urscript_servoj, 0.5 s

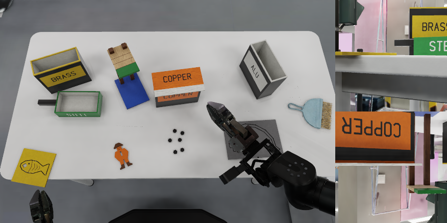R joints -35 -64 87 -109 35 16 -39, 445 -128 142, 77 64 1, 0 -1 100, 23. L joints 38 43 -33 -93 -22 32 76, 192 416 0, 94 33 0, 0 -1 -100, 32. Camera 145 8 848, 37 -1 -93, 0 -100 1
servoj([-0.6091, -1.1239, 1.5170, -1.8962, 0.6090, 0.2864, -0.6884]) # right
rq_move(192) # right
servoj([0.6669, 0.7584, -0.5811, -1.6235, -0.3830, 0.5651, 1.3270]) # left
rq_move(168) # left

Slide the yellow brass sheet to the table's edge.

rq_move(191) # right
servoj([0.6403, 0.7347, -0.5388, -1.6262, -0.4133, 0.5776, 1.2622]) # left
rq_move(255) # left
